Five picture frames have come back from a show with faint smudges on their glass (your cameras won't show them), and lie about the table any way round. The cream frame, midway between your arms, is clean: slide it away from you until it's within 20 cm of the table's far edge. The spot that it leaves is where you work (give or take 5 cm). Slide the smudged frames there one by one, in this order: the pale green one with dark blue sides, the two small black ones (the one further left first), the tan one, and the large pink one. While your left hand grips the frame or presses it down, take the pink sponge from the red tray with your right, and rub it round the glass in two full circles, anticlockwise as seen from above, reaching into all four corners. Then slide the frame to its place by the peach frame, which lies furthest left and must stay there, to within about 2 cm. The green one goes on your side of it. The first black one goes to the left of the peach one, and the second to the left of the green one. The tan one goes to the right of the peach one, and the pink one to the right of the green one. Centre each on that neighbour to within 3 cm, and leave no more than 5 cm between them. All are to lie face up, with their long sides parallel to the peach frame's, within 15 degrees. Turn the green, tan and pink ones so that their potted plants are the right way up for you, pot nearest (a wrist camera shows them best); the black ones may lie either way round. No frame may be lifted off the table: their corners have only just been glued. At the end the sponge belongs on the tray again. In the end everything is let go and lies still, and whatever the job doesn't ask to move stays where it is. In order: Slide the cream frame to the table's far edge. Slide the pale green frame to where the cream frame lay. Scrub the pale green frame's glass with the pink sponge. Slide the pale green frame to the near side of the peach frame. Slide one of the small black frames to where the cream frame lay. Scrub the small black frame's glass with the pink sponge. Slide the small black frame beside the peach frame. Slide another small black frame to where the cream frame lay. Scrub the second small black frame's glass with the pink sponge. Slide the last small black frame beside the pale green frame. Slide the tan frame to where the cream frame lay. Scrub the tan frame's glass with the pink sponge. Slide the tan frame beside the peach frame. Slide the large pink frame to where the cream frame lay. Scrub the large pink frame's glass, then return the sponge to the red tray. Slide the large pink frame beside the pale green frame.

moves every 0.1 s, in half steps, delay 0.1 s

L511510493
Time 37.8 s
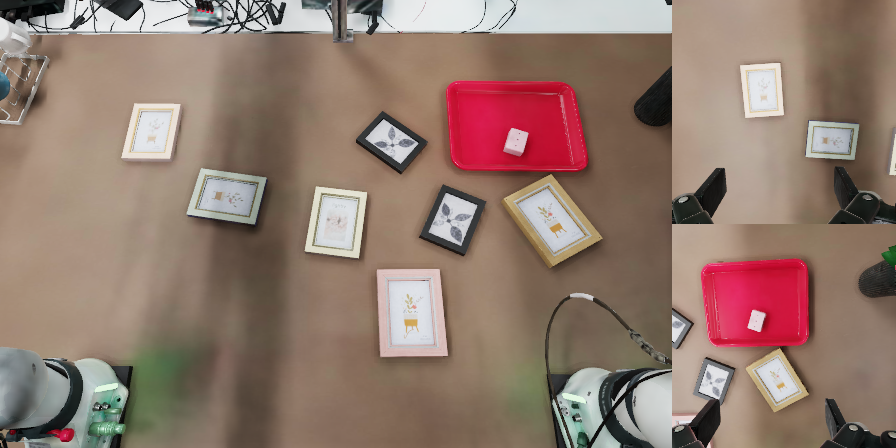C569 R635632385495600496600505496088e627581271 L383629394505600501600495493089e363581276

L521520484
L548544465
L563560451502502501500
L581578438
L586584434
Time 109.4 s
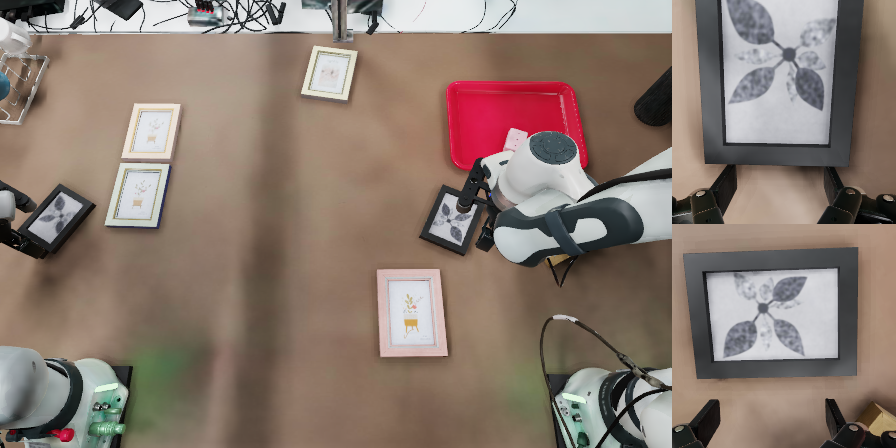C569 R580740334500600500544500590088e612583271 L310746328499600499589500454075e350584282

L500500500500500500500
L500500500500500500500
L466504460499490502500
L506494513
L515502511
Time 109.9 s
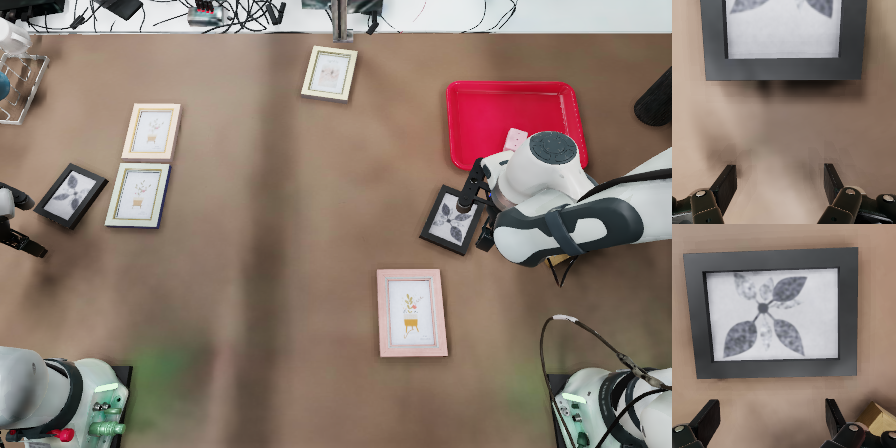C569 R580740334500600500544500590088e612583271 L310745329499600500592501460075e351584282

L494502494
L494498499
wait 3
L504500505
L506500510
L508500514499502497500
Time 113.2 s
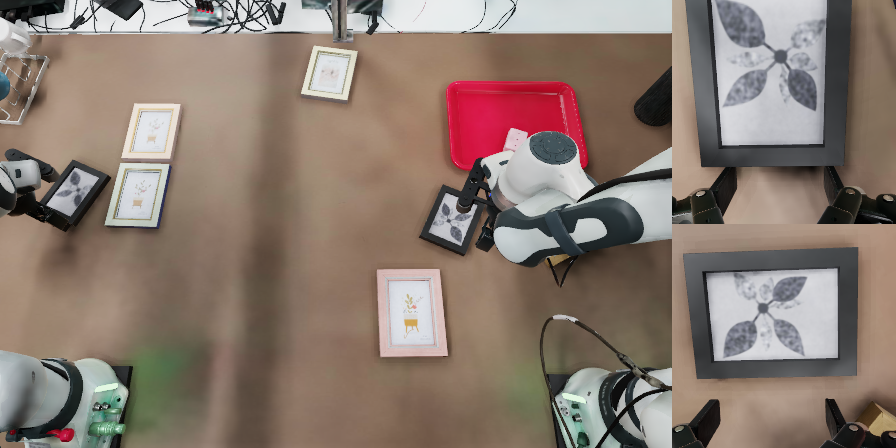C569 R580740334500600500544500590088e612583271 L320746345500600500592500460075e355587288

L508500507
L507502508500494500500
L508502509498492499500
L509502512498492499500
L509500512500492500500
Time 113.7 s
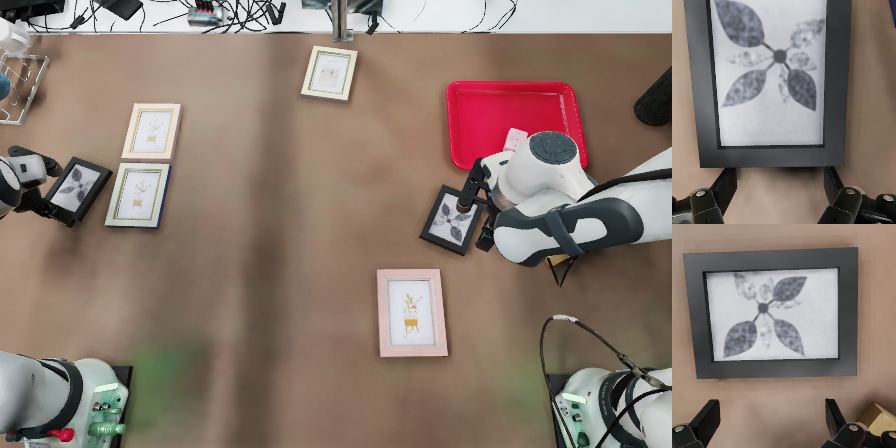C569 R580740334500600500544500590088e612583271 L322746347501600499594499465075e356587289

L508500509502492501500
L508502509500494500500
L507502511500494500500
L506502513500492500500
L508500514500492500500
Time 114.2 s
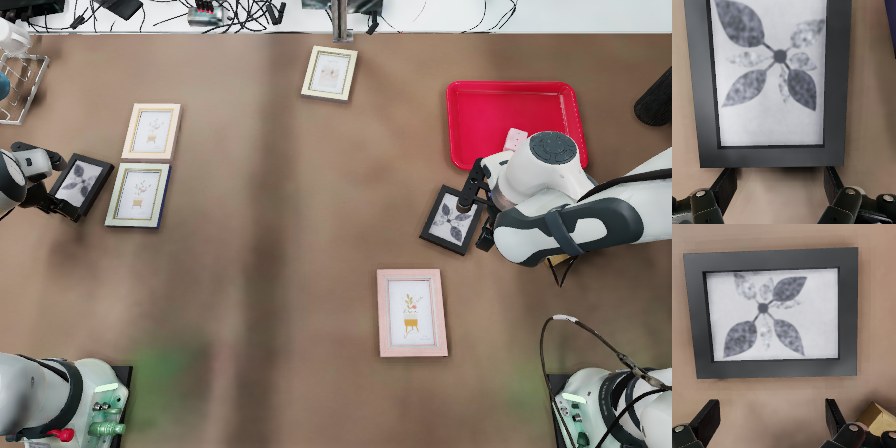C569 R580740334500600500544500590088e612583271 L324746350501600500596499471075e357588290

L507502511500494500500
L506502510500494500500
L506502510500494500500
L508500514500494500500
L508500514500494500500
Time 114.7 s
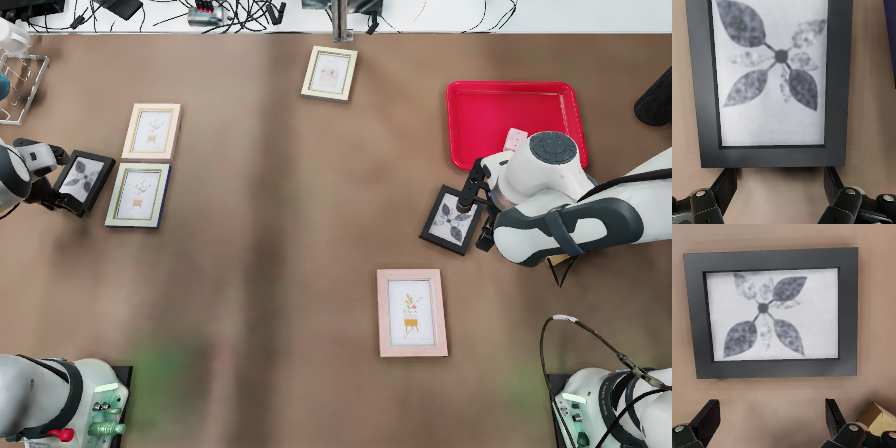C569 R580740334500600500544500590088e612583271 L326746352501600500597499476075e358589291

L506502510499494502500
L506502510
L506502513500496500500
L504500514500494500500
L504500514500494500500
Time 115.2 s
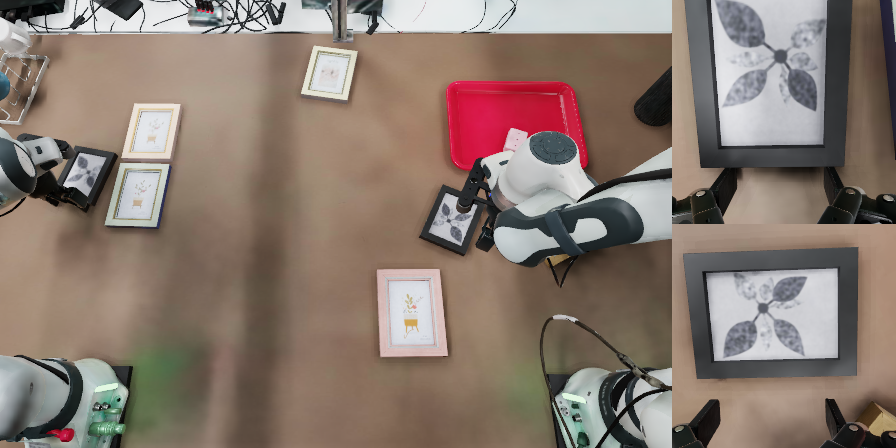C569 R580740334500600500544500590088e612583271 L328746355501600500598499480075e360589292

L505502512
L505502512500496500500
L504502514
L504500516500496500500
L505502515500494500500
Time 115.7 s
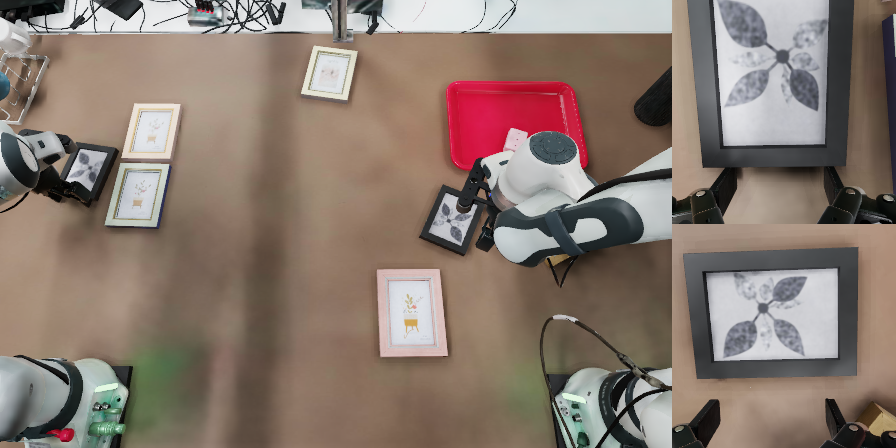C569 R580740334500600500544500590088e612583271 L329745359501600500599499483075e360590293

L505502512
L505502512
L504502514500496500500
L503502515
L504502516
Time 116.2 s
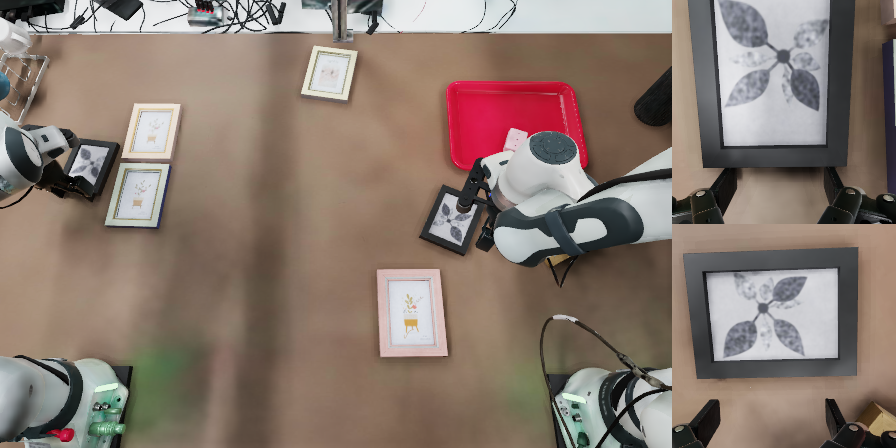C569 R580740334500600500544500590088e612583271 L330746362501600500599499486075e361591295

L504500514
L504502514500498500500
L502502513
L503502515
L503502515500498500500
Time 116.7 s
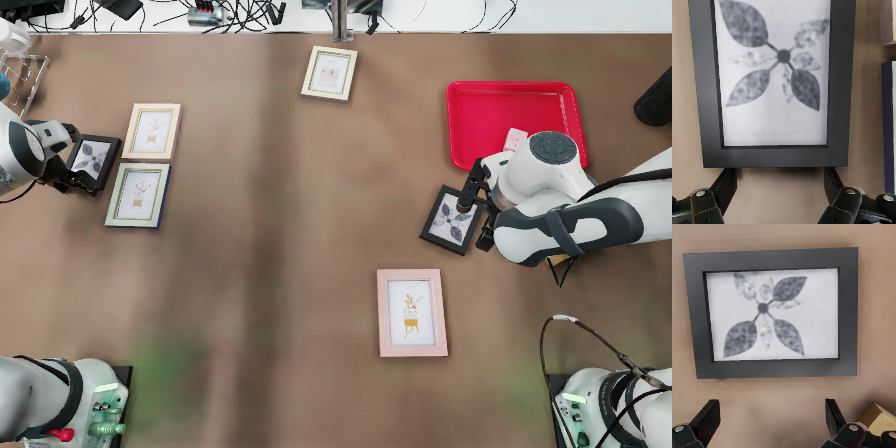C569 R580740334500600500544500590088e612583271 L331746365501600500599499487075e362592296

L502502513
L502502513
L503500515
L502500517
L503502515
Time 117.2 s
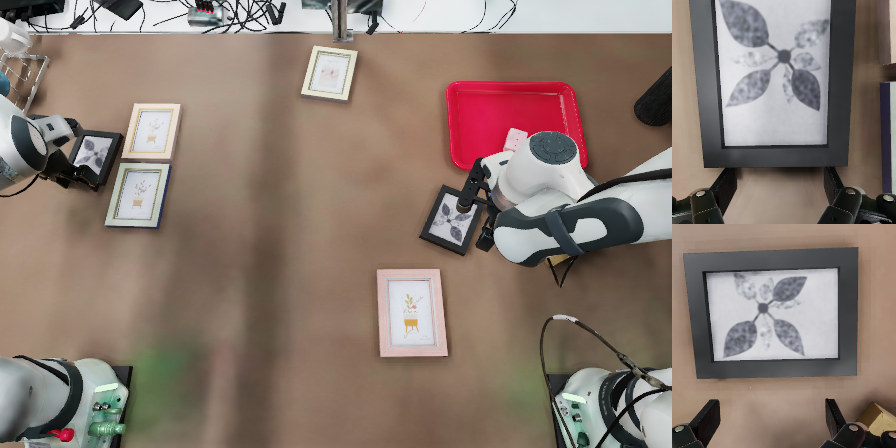C569 R580740334500600500544500590088e612583271 L331746369501600500599499487075e362593298

L502502513
L502502513
L501502514
L501502514
L501502514
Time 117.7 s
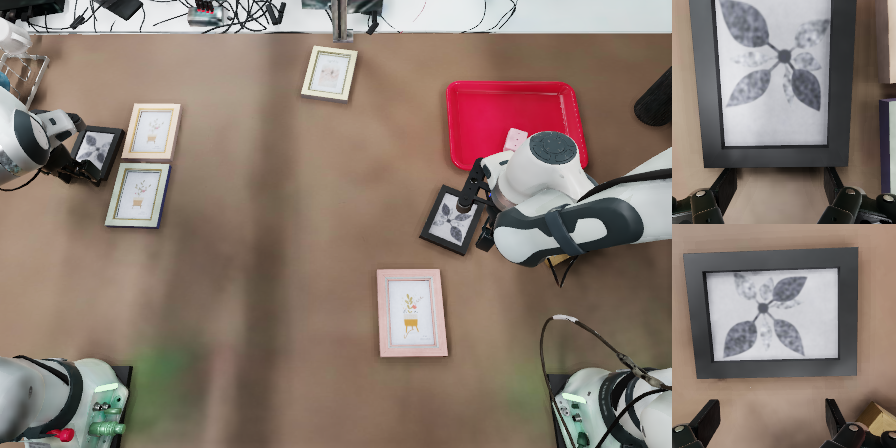C569 R580740334500600500544500590088e612583271 L332746372501600500599499487075e363595299

L500500512
L501500514
L501502514
L502502517
L503502515
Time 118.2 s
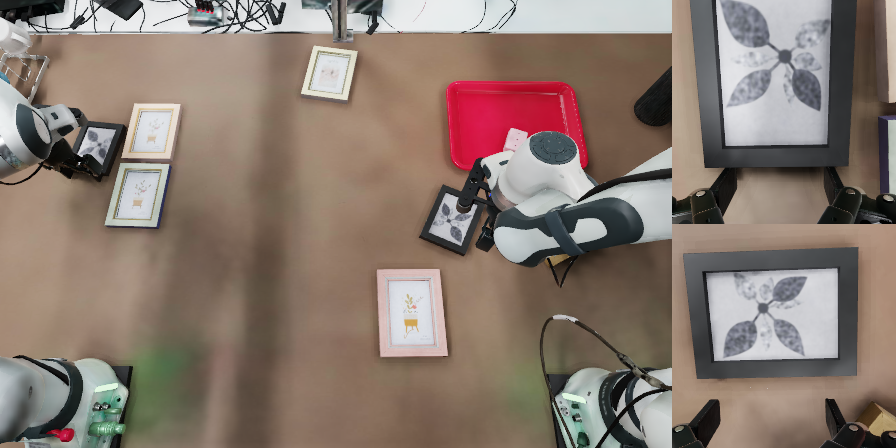C569 R580740334500600500544500590088e612583271 L332746376501600500599499487075e363596301

L502502513
L502502513
L501502514500498500500
L502500517
L503502515498498499500
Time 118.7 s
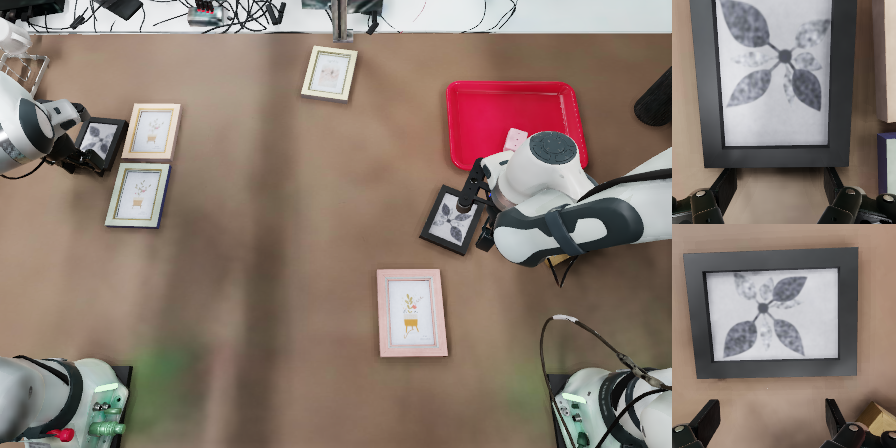C569 R580740334500600500544500590088e612583271 L333746379501600500599499488075e363597302

L502502513
L502502513499498502500
L502502513499496502500
L504502514
L502500517500496500500
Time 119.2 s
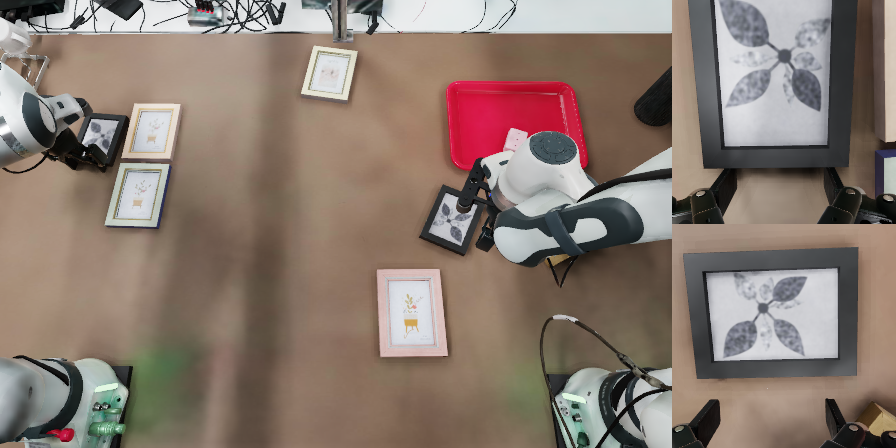C569 R580740334500600500544500590088e612583271 L334746382501600499599499490075e364599304

L499500513
L502502513
L504502514500496500500
L504502516
L505502515500496500500
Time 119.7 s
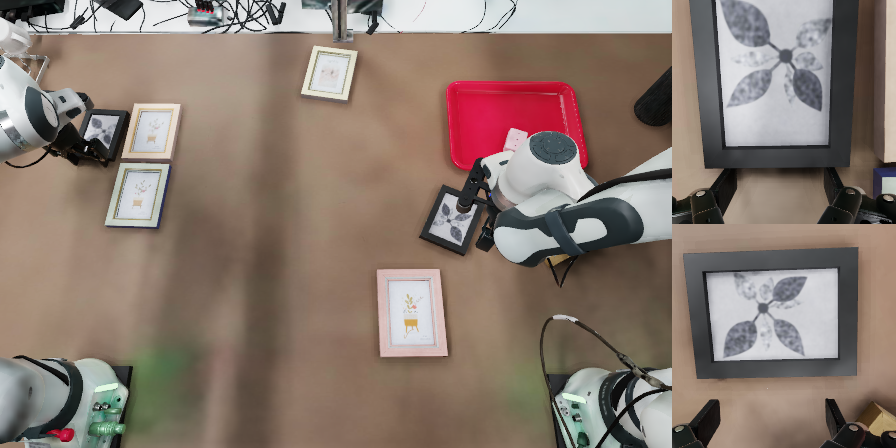C569 R580740334500600500544500590088e612583271 L334746386501600500600499492075e364600305

L503502511
L504502514500496500500
L503500515
L504502514
L501502505
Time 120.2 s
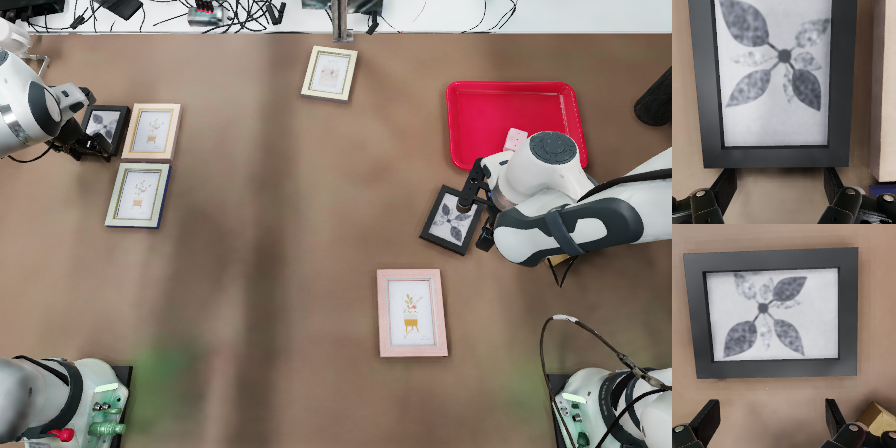C569 R580740334500600500544500590088e612583272 L335746389501600500600499495075e365602306

hold
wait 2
R500508500 L499486497
R502518501 L499472495
R502530501 L510448483498502499500
R501532503 L516436472498508499500
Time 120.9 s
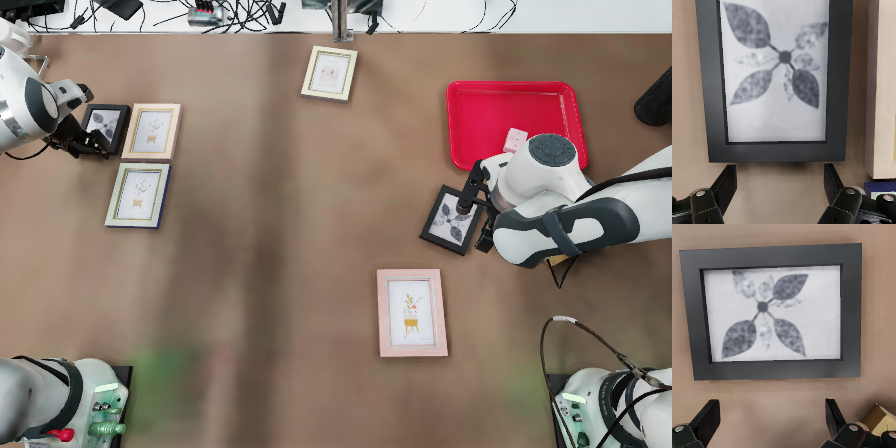C569 R580742334500600499544500590088e612584273 L335742389501600500600499495075e365600305

R492524507 L539452467498522496515
R485514510 L557476466497534494515
R477508512 L586496462497548489512
R474506513500502500500 L603494458498558487500
R458504522 L617492449498566483500
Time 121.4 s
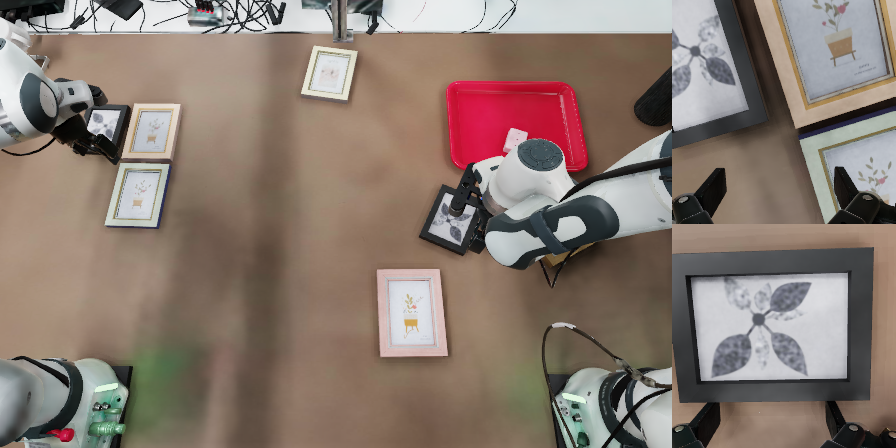C569 R577747336500600500544500590088e608587279 L351734381507600496593492464089e365592295

R444500530 L618492448499570481500
R435500537498492499500 L622494448502568480500
R439500541499482497500 L624494449505568480500
R443502543501476498500 L622494448506568478500
R439502541500472500500 L621494450506566478500
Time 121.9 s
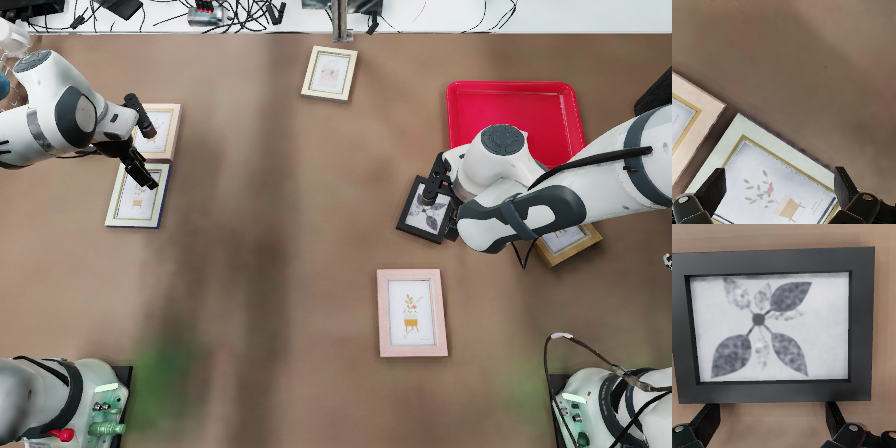C569 R563747344500600500536500593088e603591284 L384732367519598488548481414089e368587288

R439502539498468499500 L620494451507566476500
R437500538498466499500 L623492451510566474500
R436500535500464500500 L615494453510562474500
R435500529500462500500 L607494453512558475500
R435500525498462499500 L593494463512548479500
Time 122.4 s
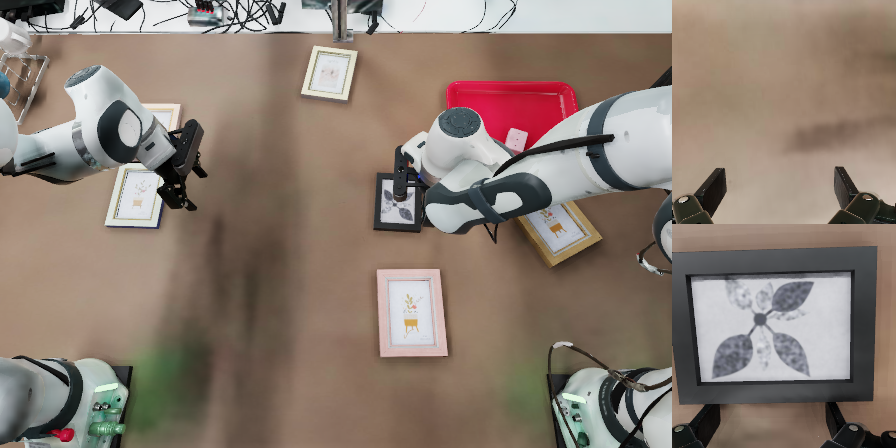C569 R546747354500600501505499600088e598598290 L417730353530593481484485402089e371586285

R431500523498462499500 L581498468511540481500
R433500517498462499500 L560500477509532484500
R437500513500460500500 L552500481508526486500
R438498508500460500500 L530498492505518491500
R440498505500462500500 L519498495503510495500
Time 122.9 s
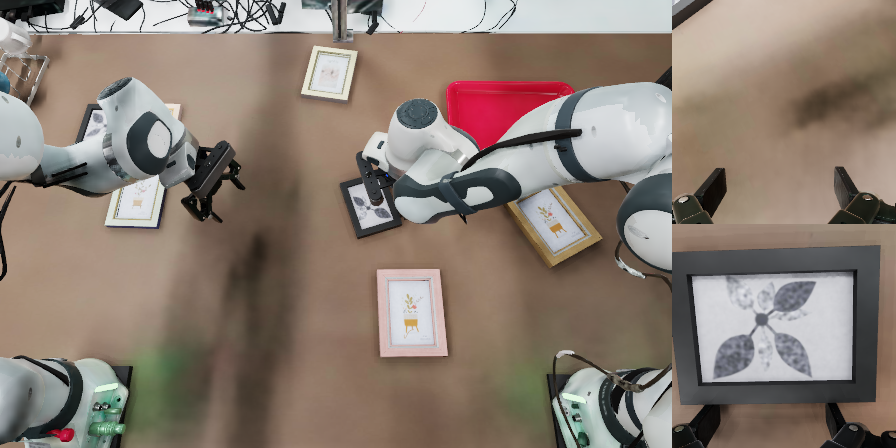C569 R529747358500600500467500595088e593605295 L435730346537590477452498412089e374586285

R440500500498462499500 L507500500
R442500497498460499500
R444500493500460500500
R446500490501462498500
R449500485501462498500
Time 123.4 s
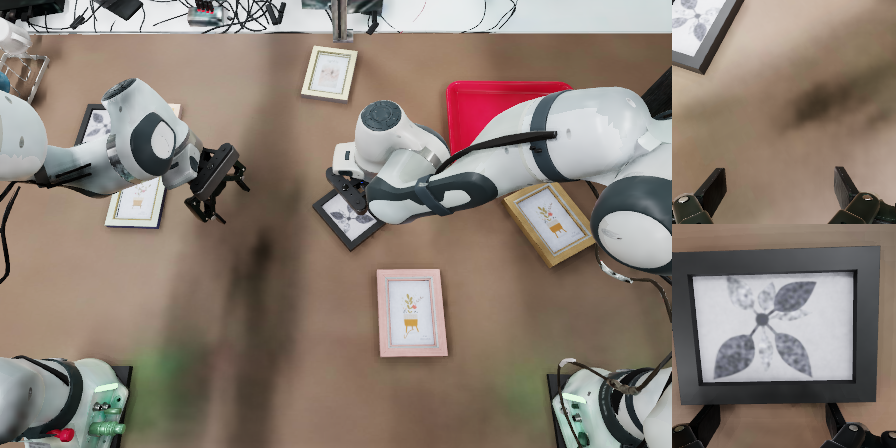C569 R513748356500600500435500576088e589611297 L436729345538590477449499414089e374587286

R449498485498462499500
R461498484500470500500
R469498487500476500500
R479500488500484500500
R484498491500492500500
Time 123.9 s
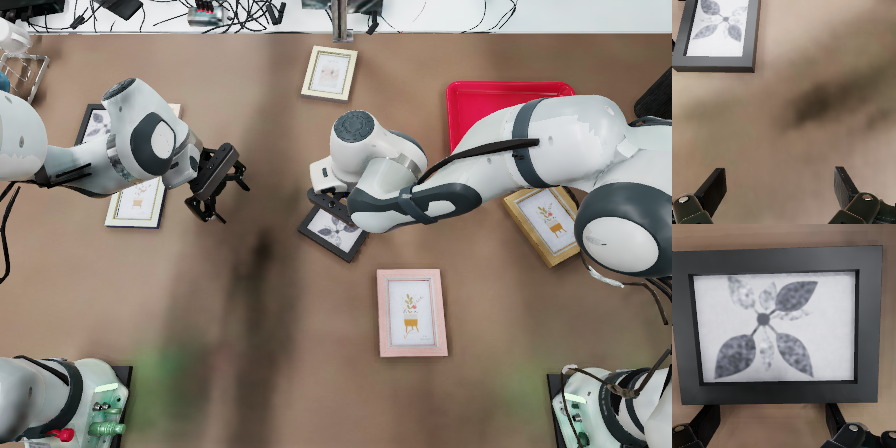C569 R503748352500600500416500554088e586614298 L437729345538590477449499414089e374587286

hold
hold
hold
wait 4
R502484504 L503500499
R505468507 L504500500
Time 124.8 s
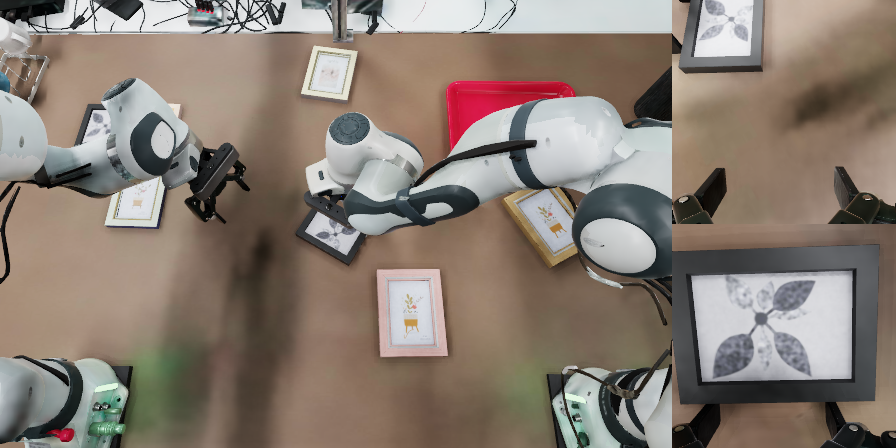C569 R501747351500600500415500552088e585614297 L437729345538590477449499414089e374587286

R514442512498504499500 L512500500
R522430515497508501500 L516502500
R540450518495526501483 L524502498
R556478518495542501483 L526504499
R577502526495558501485 L533504498
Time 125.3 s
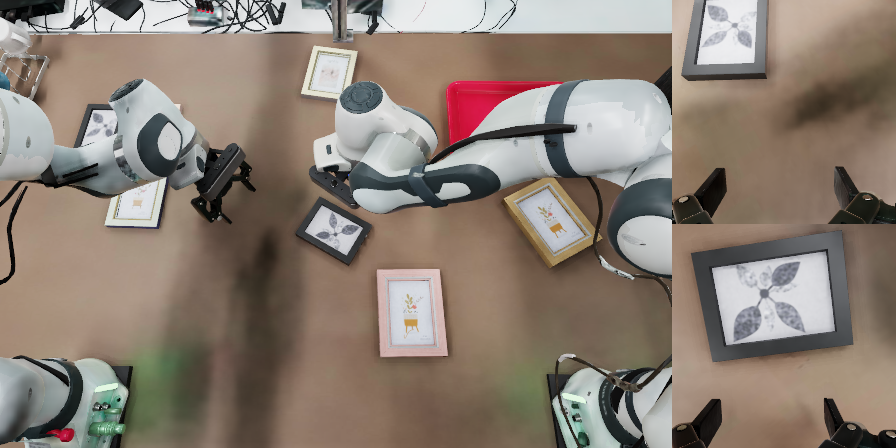C569 R508734356500600499423501564082e591607295 L441730345538590477449499414089e375588287

R588500532495570501495 L538504499
R596496534493574500500 L547504499
R594496533491576499500 L549504498
R592498532491576499500 L551506499
R594498533492574498500 L551508499
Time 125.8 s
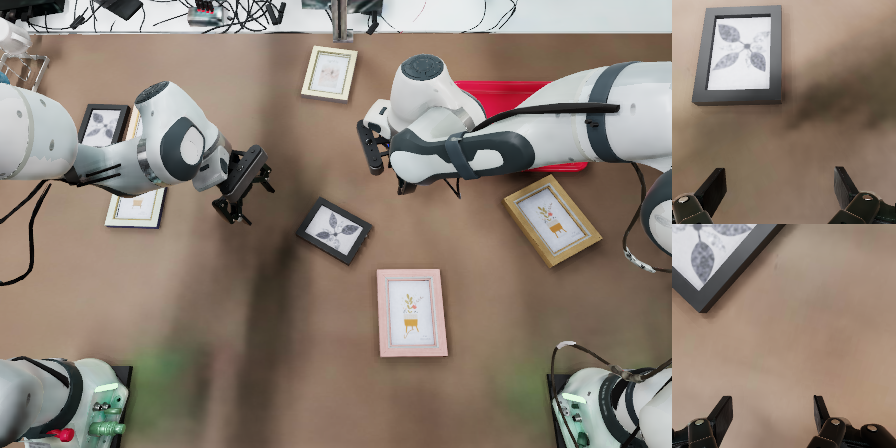C569 R532734365498600493482507598071e599602295 L452731345538589477449500414089e379590290

R596498534490574497500 L553506500
R593498535489576496500 L554506499
R592496537490576494500 L554506499
R592496537491576492500 L551506499
R591496534489574491500 L547506499
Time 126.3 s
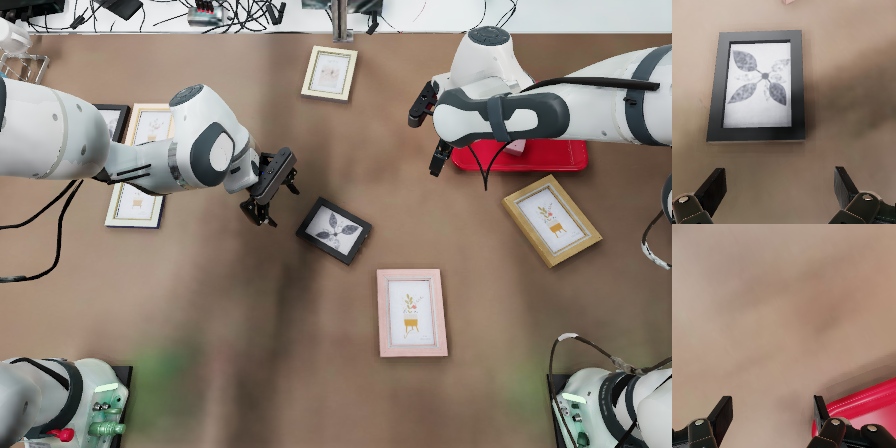C569 R558733375495599486553514584071e606600296 L467732344538589477449499414089e384594293

R595498536488574493500 L544504500
R593498539487574490500 L539506500
R590500540487574490500 L534510501
R588498539488574489500 L528514500
R591498538488574489500 L523514500
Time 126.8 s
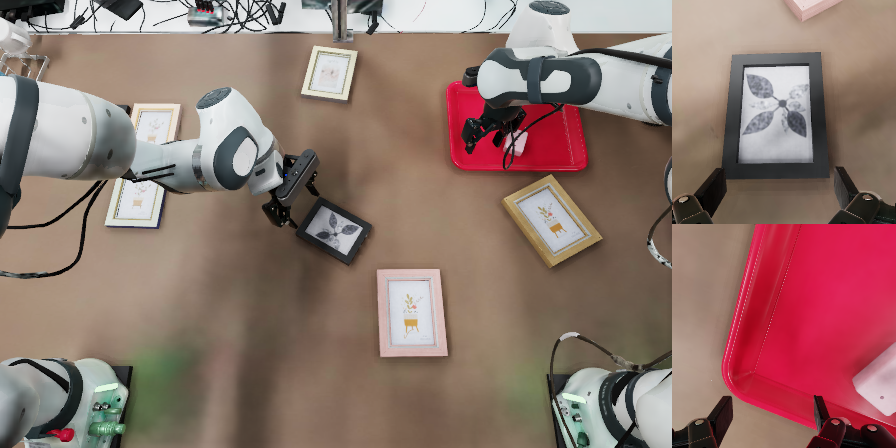C569 R584733385492598480596513525071e611603300 L477734344538589477449499414089e389598296

R581500535488564489500 L518516501501502503500
R569500533488556489500 L511516502
R551500527492546491500 L505516503
R543498522492536493500 L502512501
R524500514496522495500 L500508500
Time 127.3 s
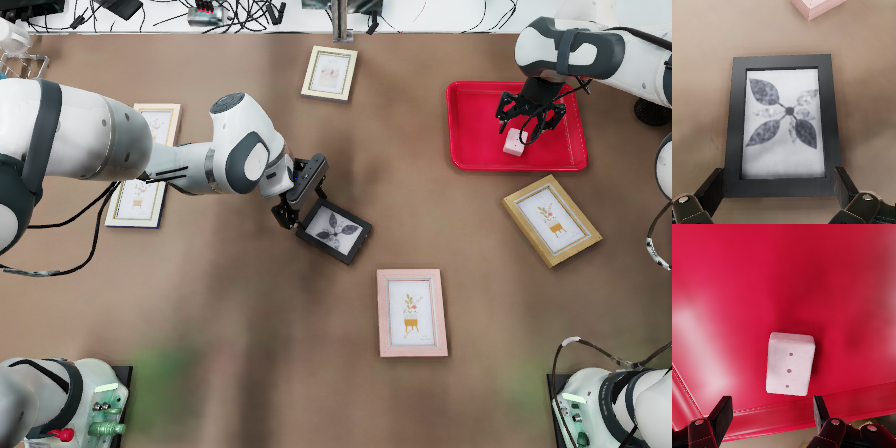C569 R604732393490596475596502471071e615608305 L481738344538590476448499414089e392602298

R515500511497512498500 L500506500
R501500505500506500500
hold
hold
hold
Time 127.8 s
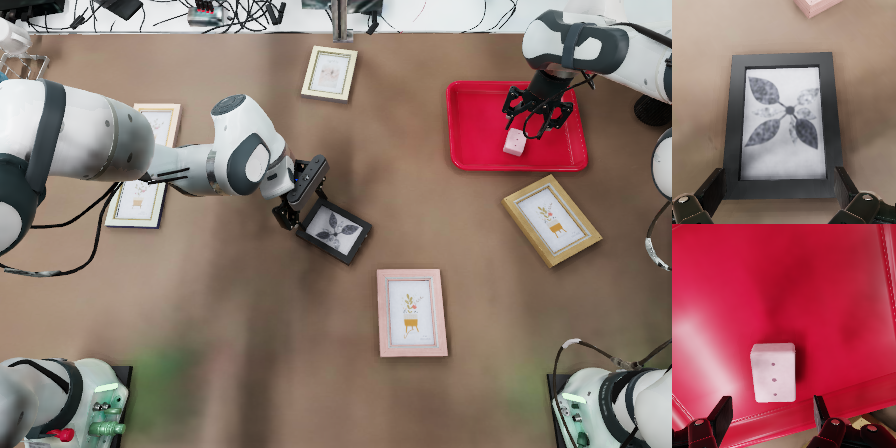C569 R608732394490596474593499463071e616609306 L481739344538590476448499414089e392602299

hold
hold
hold
hold
R500512500 L501508498
R500524500 L503518495500498500500
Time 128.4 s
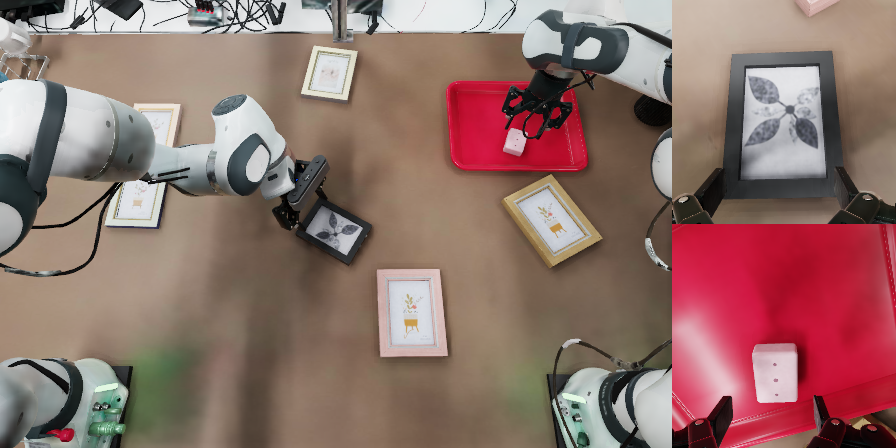C569 R607733394490596474593500463071e615610307 L481739344537590477448499414089e392603299

R499534502 L504524498
R499536502 L503522499
R498524503 L502514501
R499518502 L502512501
R499508502500502500460 L500514500
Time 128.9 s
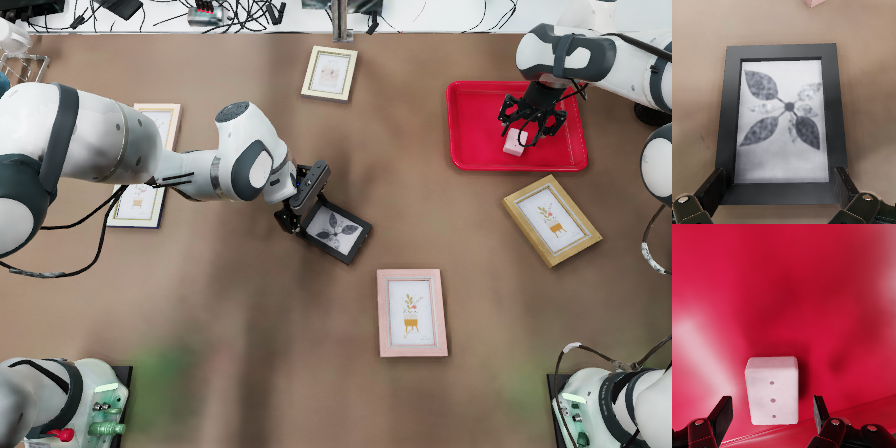C569 R607740394490596474593500463071e615613309 L481743343537590477449499414089e393605300

R499508502500502500460 L501518498
R499504502500500500460 L499516497
R499502502500500500460 L499516497
R499500502500500500460 L499516497
R499500502500500500460 L499516497
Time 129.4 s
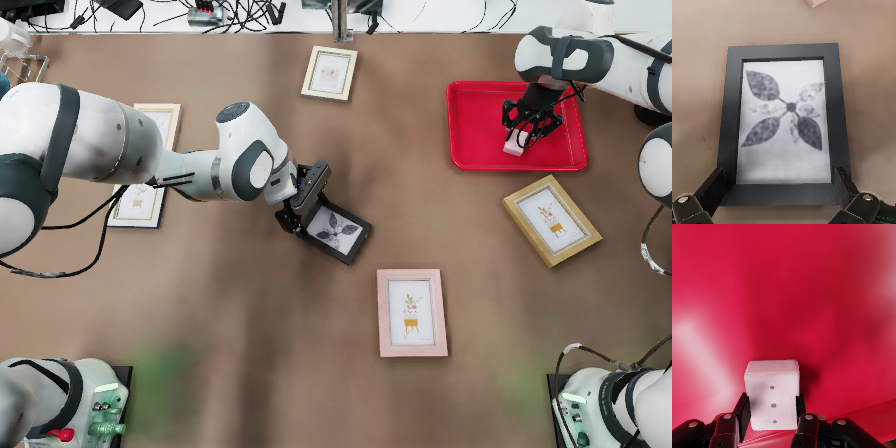C569 R607741394490596474593500462038e615613309 L482743344537590477449499414089e393605300

R499500502500500500465 L498516496
R499500502500500500465 L498516496
R500484500500500500465 L498516496
R500468500 L498516496
R492446493500504500490 L498516496
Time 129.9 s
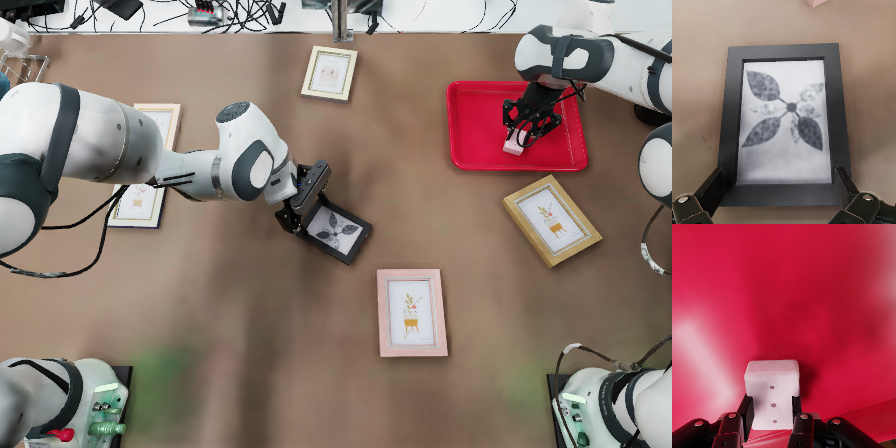C569 R607740395490596475593500462035e615612308 L482743344537590477449500414089e394605300

R484436488499508497490 L498516496
R456458472500518496490 L498516496
R432484461503528495490 L498516496
R401504443506538494490 L498516496
R386502437507546492490 L498516496
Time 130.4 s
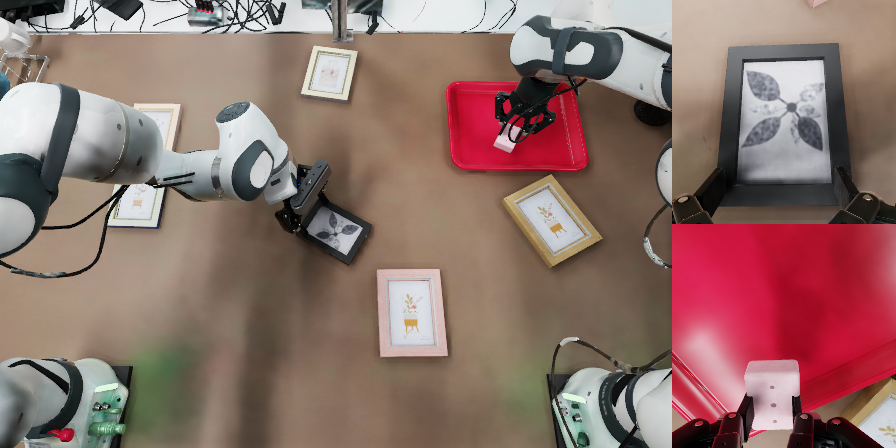C569 R595730389488597477584498446035e611604301 L482743344537590477449500414089e394605300

R376496431506550494490 L498516496
R379498433507552495490 L498516496
R383500435506552497490 L498516496
R381500434505552499490 L498516496
R378498435504552500490 L498516496
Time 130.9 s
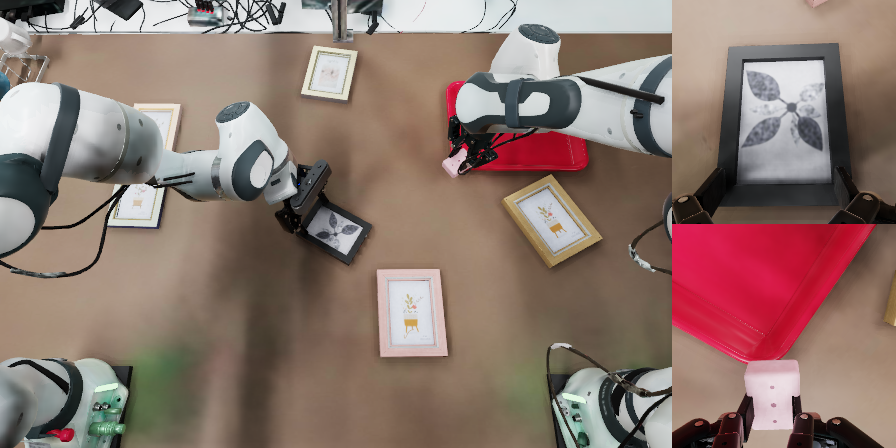C569 R562730372484598489549498413035e602595287 L482743344537590477449499414089e394605300

R380500436504550500490 L498516496
R378498435504550500490 L498516496
R378498435503552502490 L498516496
R380498436502552504490 L498516496
R381498439501552505490 L498516496
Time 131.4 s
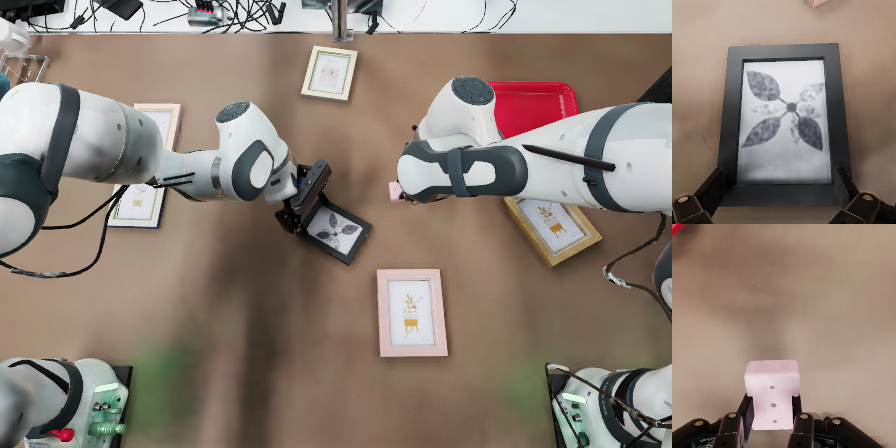C569 R528730355480598501502501400035e591593276 L482743344537590477449500414089e394605300

R382500441501550505490 L498516496
R383504442503548506490 L498516496
R399502451501542505490 L498516496
R413500459501536505490 L498516496
R439504474501528503490 L498516496
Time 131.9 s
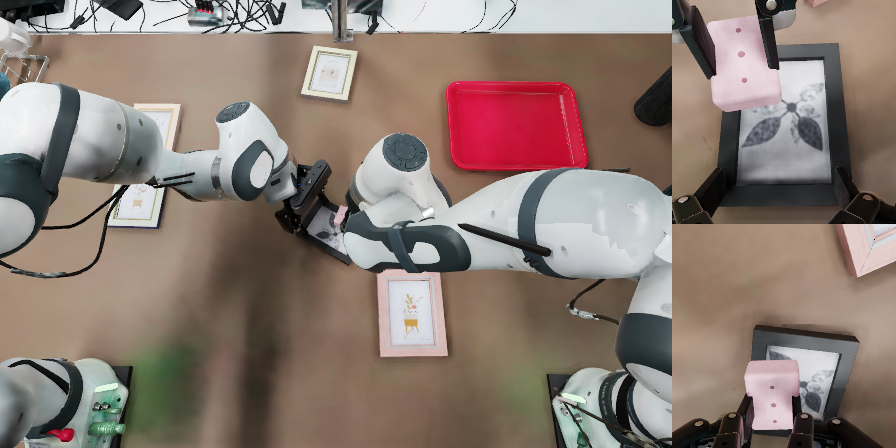C569 R498730338477597511459500409035e579596267 L482743344537590477449500414089e394605300

R454512480501520503490 L498516496
R479528493502510501490 L498516496
R495536501e465526485 L498516496
R502536504e470526485 L498516496
R494528499 L498516496
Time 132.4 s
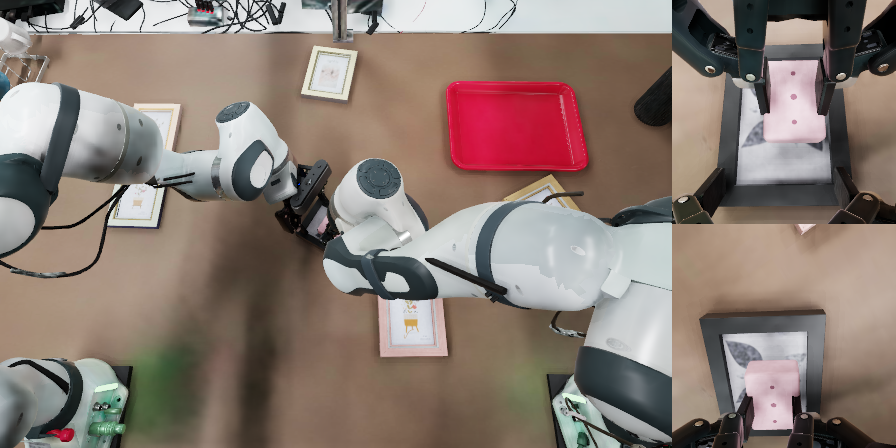C569 R491736335477596514448500414035e571601263 L482743344537590477449500414089e394605300

R496520500 L498516496
R503516506 L498516496
R501512503 L498516496
R500512500e487510490 L498516496
R500508500e488508489 L498516496
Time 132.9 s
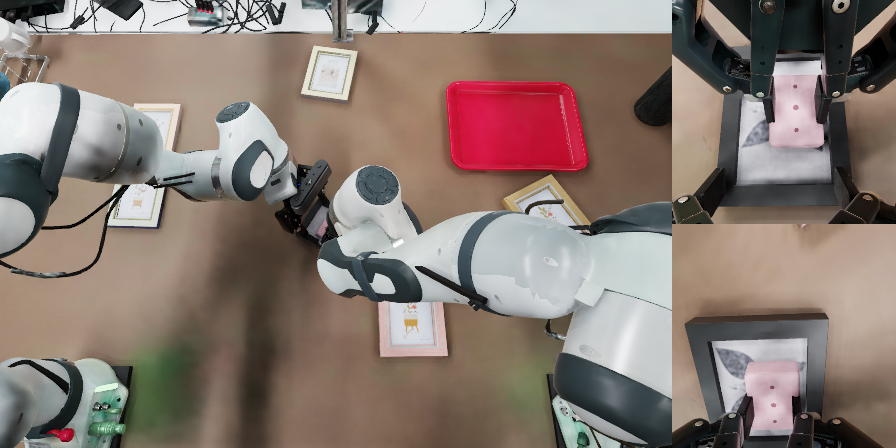C569 R490740335476596514448500414035e568604262 L482743344537590477449500414089e394605300

R500508500 L498516496
R500508500 L498516496
R500508500 L498516496
R500508500 L498516496
R500508500 L498516496
R500508500 L498516496
R500508500 L498516496
R506506490 L498516496
R510504478 L498516496
R520504472 L498516496
